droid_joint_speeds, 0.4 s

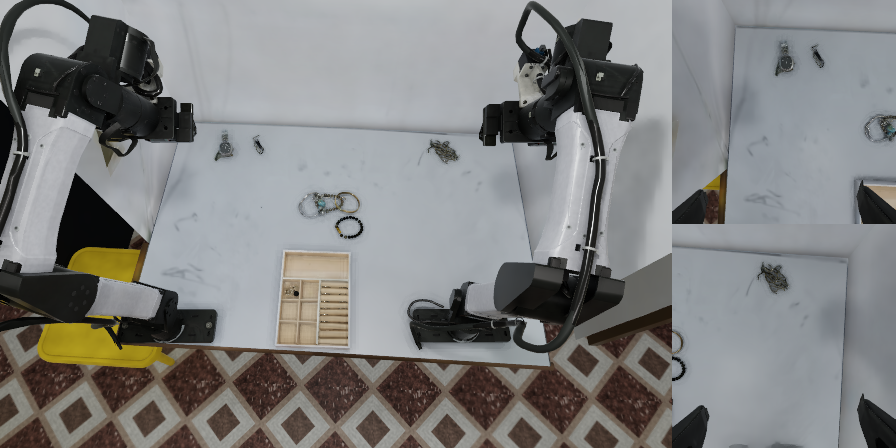R joints -13 76 99 -85 -5 -12, 267 -353 320, 48 -1 -88, 1 -100 1, 92. L joints -16 77 100 -84 -7 -13, 273 255 322, 49 0 -87, 0 -100 0, 92. Camera -196 -45 872, 46 0 -89, 0 -100 0

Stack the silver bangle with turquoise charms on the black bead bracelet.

[0.00, 0.00, 0.00, 0.00, 0.00, 0.00, 0.00, -0.09, 0.04, -0.18, 0.11, 0.16, 0.32, 0.00]
